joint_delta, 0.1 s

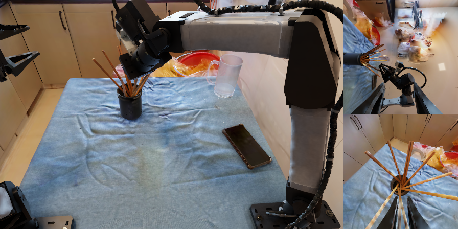R joints 52 111 98 -33 17 11, 364 75 199, 63 34 -70, 53 -84 7, 20. L joints 30 55 37 17 75 -91, 289 289 318, 71 -71 0, 2 1 100, 55. Camera -195 26 544, 73 -9 -68, -8 -100 4

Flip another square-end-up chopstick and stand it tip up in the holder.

R484478537468462533501 L500500500500500500501
